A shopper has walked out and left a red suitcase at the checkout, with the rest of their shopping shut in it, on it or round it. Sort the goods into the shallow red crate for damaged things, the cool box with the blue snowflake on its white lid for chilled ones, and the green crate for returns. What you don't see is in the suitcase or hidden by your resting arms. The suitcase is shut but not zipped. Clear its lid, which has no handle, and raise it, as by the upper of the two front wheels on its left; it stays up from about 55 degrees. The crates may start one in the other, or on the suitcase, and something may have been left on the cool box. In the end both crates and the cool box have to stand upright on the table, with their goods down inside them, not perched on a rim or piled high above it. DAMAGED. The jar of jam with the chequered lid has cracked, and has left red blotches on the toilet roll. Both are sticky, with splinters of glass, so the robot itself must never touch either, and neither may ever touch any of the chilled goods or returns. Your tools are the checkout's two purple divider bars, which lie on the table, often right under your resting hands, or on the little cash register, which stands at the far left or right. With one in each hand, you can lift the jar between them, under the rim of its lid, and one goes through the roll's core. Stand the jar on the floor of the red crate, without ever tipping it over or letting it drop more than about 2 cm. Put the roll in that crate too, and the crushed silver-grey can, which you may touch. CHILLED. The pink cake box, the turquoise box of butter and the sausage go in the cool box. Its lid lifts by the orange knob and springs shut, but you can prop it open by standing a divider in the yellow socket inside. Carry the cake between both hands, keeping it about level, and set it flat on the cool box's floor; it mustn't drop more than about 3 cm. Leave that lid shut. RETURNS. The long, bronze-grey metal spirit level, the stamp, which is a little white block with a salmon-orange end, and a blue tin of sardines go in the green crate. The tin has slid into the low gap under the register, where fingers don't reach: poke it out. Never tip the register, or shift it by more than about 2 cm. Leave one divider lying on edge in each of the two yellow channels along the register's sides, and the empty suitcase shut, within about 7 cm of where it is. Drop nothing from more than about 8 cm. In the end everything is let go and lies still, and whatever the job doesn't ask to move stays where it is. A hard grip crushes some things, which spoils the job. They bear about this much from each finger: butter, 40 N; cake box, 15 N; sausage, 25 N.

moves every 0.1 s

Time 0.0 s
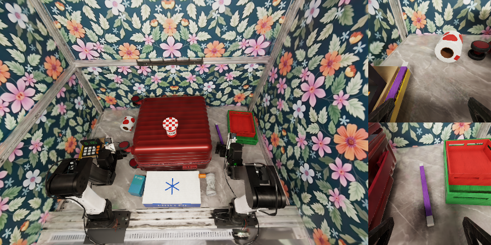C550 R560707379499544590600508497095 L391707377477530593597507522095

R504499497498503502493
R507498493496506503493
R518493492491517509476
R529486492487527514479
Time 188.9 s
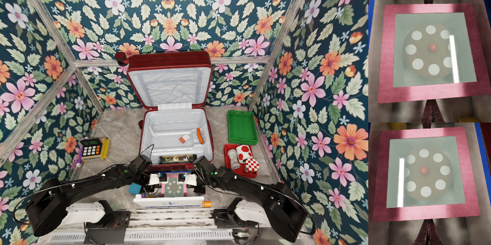C550 R501714318440580500501500600000 L467715318560580498499498400000

R525504501502502498500 L483492511506499500500
R529500499501501497500 L482496508504499502500
R530497496500501496500 L483500505503500503500
R530490496499501495500 L486505504502499504500
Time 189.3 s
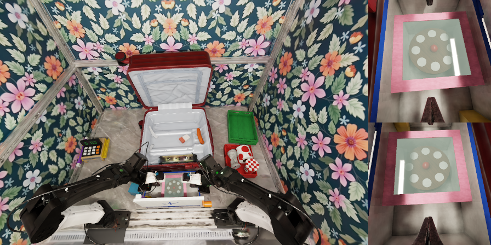C550 R506710318437578500500500600000 L465711319563577499497500400000

R528483498500502495500 L488506505502498505500
R522478500500502495500 L489506506503497505500
R518479499500502494500 L489506507503497506500
R516482498499502493500 L489506508503497506500
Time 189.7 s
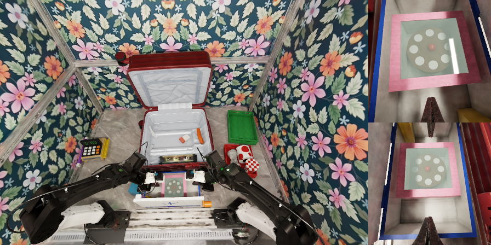C550 R508701318436577500499498600000 L465711318563577498496500400000

R516484499499503493500 L490506508503497505500
R516489500499504493500 L492505507503497505500
R515495501499505493500 L495504506502497504500
R515502502499505493500 L497503504502498502500
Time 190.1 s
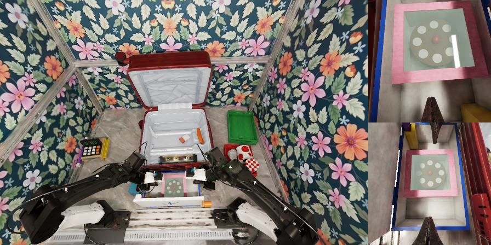C550 R509694316437578498497500600000 L462713319560580500498502400000

R514505504500505494500 L499501502
R513506505501505494500
R512506506501505495500
R512506507502505495500
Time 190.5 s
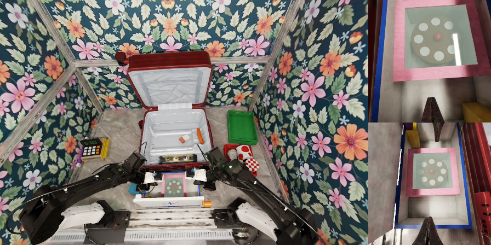C550 R510694316438578498498501600000 L462713320559581501499502400000

R511506507502505495500
R510505506502504495500
R508505504502503496500 L502499500
R506505503501502497500
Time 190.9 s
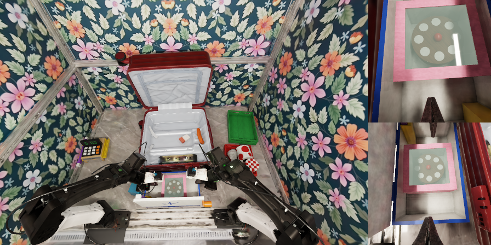C550 R512695317440580501501500600000 L462713320560580502499503400000

R503503502
R502503501
R501503500
R500502499
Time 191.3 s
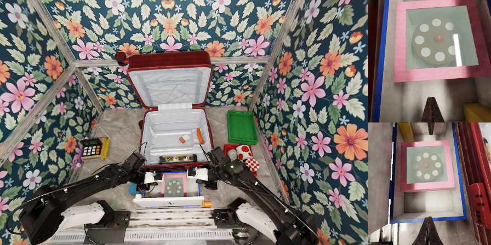C550 R512695318441580502502499600000 L462713320560580502499503400000

R500502499
R500502499
R500502499
hold
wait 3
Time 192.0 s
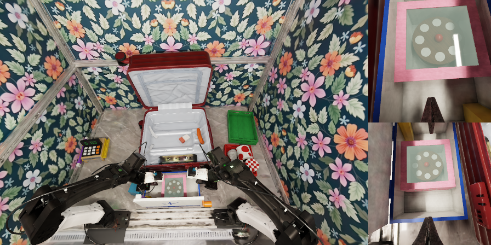C550 R512696318441581501502499600000 L462713320560580502499503400000

hold
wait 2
R503495506500503497514 L501501499
R507491513501506493508 L502502498
R515478534501517485519 L506506495499498500500
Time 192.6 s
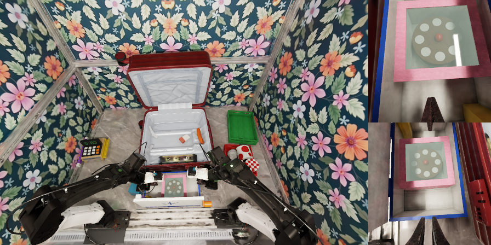C550 R514695319444583502504500600012 L462713320560580502500503400000

R521465554501526479512 L510508492
R519461566498533479512 L512510491499496501500
R516466566494536480500 L513511494500494501500
R513477566491539482506 L518509499501494501500
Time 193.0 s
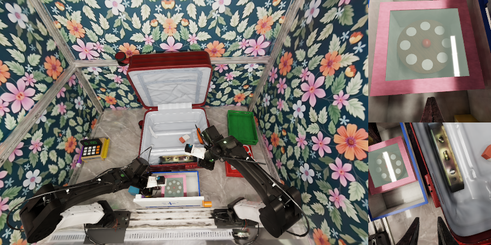C550 R515684340462592513531500595026 L466716315560580500500500400000

R511480569491542484505 L522506504501495501500
R511488574492544485507 L526503508502495501500
R511494576493546485500 L529498510503496500500
R514503575494547486506 L534494510504497498500
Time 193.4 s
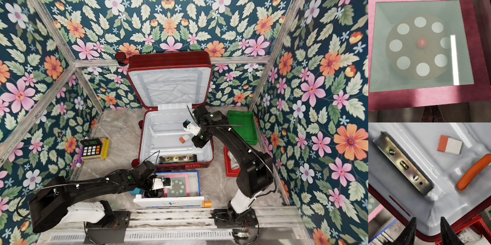C550 R515681366482597516566500575034 L472719314558582500502498400000

R516509573496547486500 L535492510503497497500
R521519569497548485506 L531493510503497497500
R523525566499548484505 L527492510504497498500
R522531547500539486500 L521492511504498498500
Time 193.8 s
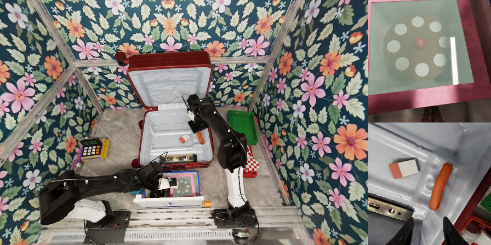C550 R516689391500599516591493540041 L478719314558582499503498400000

R521532529501530489500 L517492511504498497500
R517522510501519492500 L513493511504498497500
R511511506503511495500 L512493510505498498500
R506506505503506496500 L511493510505499498500
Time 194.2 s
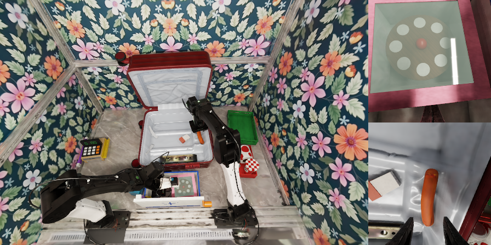C550 R520698394509599513596488524041 L480719314558581500503498400000

R505503505503504497500 L510494509505499498500
R504498506504503497500 L510494509504499498500
R504498505503503497500 L510494509504499498500
R504498504503503497500 L509494508504499498500
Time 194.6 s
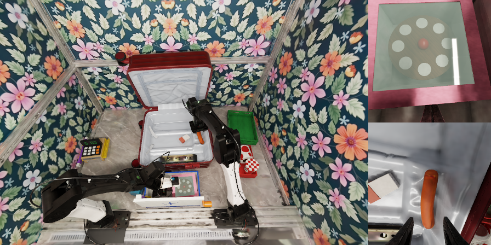C550 R520698394509599513597488523041 L481718315558581502504499400000

R504498504503503497500 L507495506503499498500
R503498504503502497500 L504497503
R502499503 L502499501
hold
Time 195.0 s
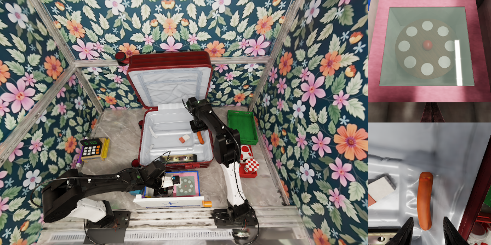C550 R521698395512598515597485520041 L482718317559580504505502400000

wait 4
L498500499
L497500499
L492499499
L488499499
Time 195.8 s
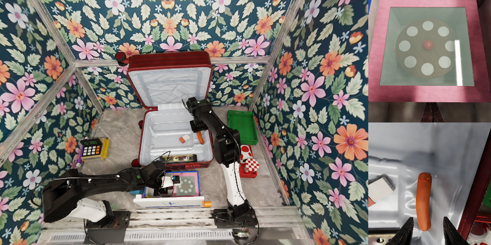C550 R522698396513598516597484520041 L482717317559580505505502400000

L486485498
L484473496
L483465495498502502500
L484461495498502503500
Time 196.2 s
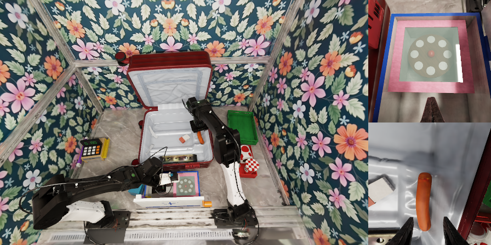C550 R522698396513598516597484520041 L482709318563578507506504400000

L480465495497501506514
L475469495496500509508
L466471500496497514524
L459471505496495518517
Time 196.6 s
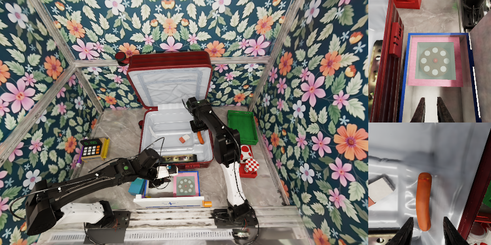C550 R522698396513598516597484520041 L480691321562578509507506400021

L447477510496489520528
L437484512495485520518
L425498515494479518517
L420504518493475515508
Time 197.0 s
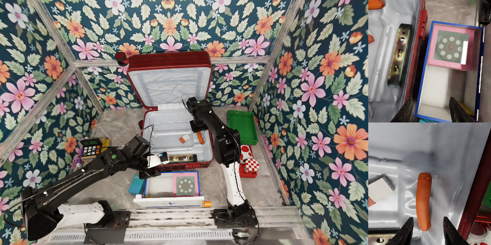C550 R522698396513598516597484520041 L466682329551584518525505403049

L414510517493471512512
L413512514493468509508
L412516503493466508512
L412521494491464507508
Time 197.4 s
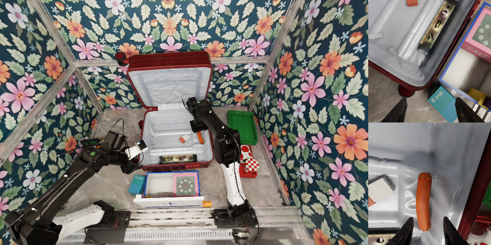C550 R522698396513598516597484520041 L439682338538586534559506420064

L414523484490462505512
L416525477490460504508
L423526467489459503511
L431527460489459501507
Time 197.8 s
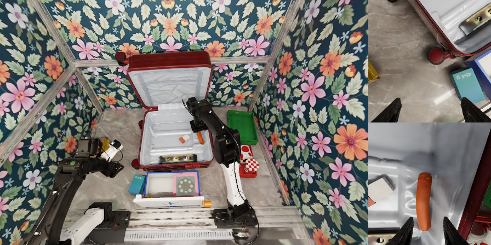C550 R522698396513598516597484520041 L412684335518587546589506455079

L451525461489468500506
L468523465489476499500
L488520474490488498500
L496518479491494498500
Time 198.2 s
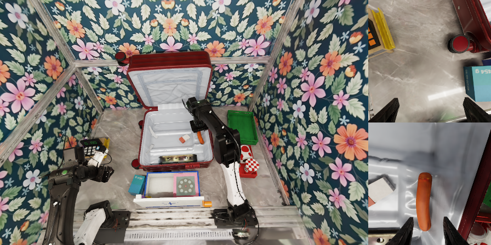C550 R522698396512598516597485520041 L401687329506587548597505477083

L499516482492497499500
L500514483492497499500
L500514484492498499500
L500514484492498499500
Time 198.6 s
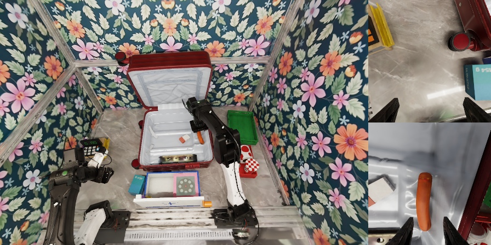C550 R522698396512598516597485520041 L401688328506588546598504478083

L500512486493498499500
L500507491496499499500
L500503495
hold
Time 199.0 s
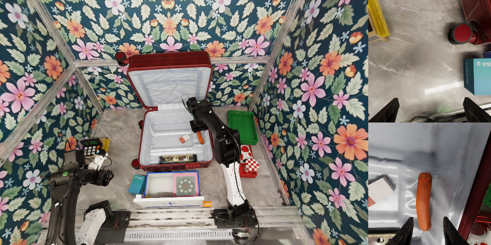C550 R522698396512598516597485520041 L401690325506591542598502480083

hold
hold
hold
R500502499
R500505499
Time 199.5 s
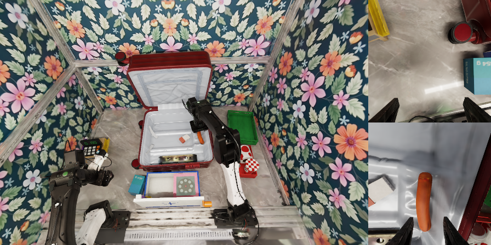C550 R522699395513598515597484520041 L401690325506591542598502480083

R500511499500501501500
R499514500501502501500
R498516501502503502500
R497515502503503502500
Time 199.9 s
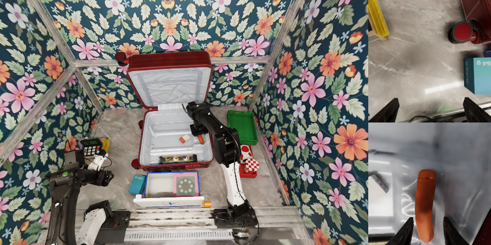C550 R522706393514598511597484520041 L401690325506591542598503480083

R497510504504503502500
R497505506504502502500
R498502507505502502500
R498502506504502502500
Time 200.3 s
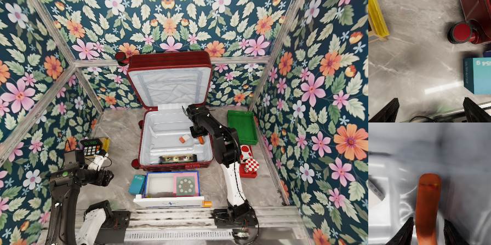C550 R522710394513598513597485519041 L401690325507591542598502480083

R499501504503502501500
R499502503502502501500
R499502503
R499502502
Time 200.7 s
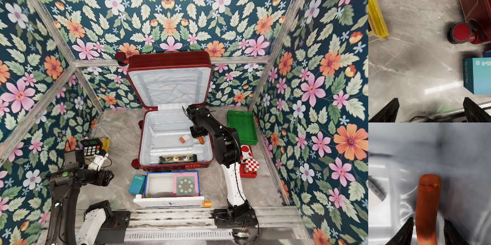C550 R522710394513598514597485519041 L401690325507591542598502479083

R499502503
R499502502
R499502503
R499502502
R499502502
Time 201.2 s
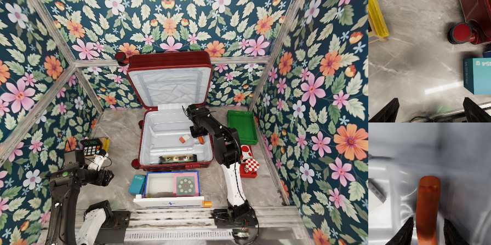C550 R522710394512598515597485518041 L401690325507590542598502479083

R500502501
R500502500
R500502500500500500495
R500502500500500500495
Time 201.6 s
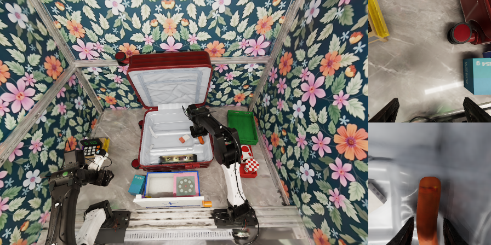C550 R521710395512598515597486517039 L401690325507590542598502479083

R501502500500500500495
R502502500500500499495
R501502499500500499495
R502501499
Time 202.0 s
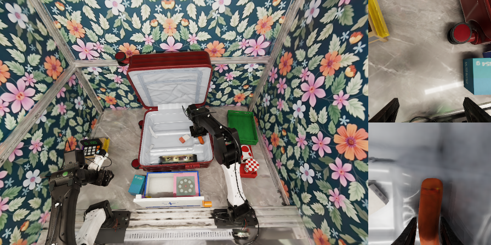C550 R521710395510598516598487517032 L401690325507590542598502479083

R503501499
R503501499
R503501498
R503501498499500498495
R503501499499500498495
R502501498499500498495
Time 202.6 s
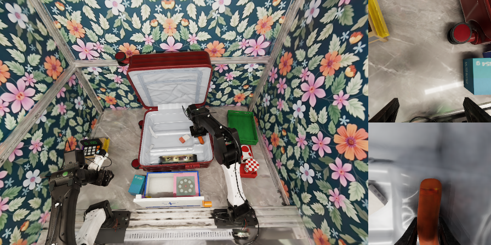C550 R521710395511598516598486517027 L401690325507590542598502479083

R502501498499500499495
R501501498498500499495
R501501498498500499495
R500501498499499499495
